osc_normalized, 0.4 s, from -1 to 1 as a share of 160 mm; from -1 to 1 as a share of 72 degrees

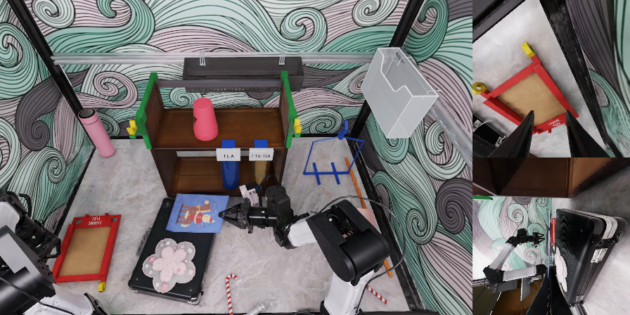R 286 -11 131, 17 96 -21, -3 -20 -98, 2. L 195 495 101, 3 5 -100, 49 87 6, 47. Camera -127 -54 880, 65 0 -76, -1 -100 -1

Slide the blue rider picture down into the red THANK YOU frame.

[-0.003, -0.002, -0.003, 0.000, 0.000, 0.000, 1.00, -0.004, 0.052, -0.026, -0.015, 0.006, 0.040, 0.07]
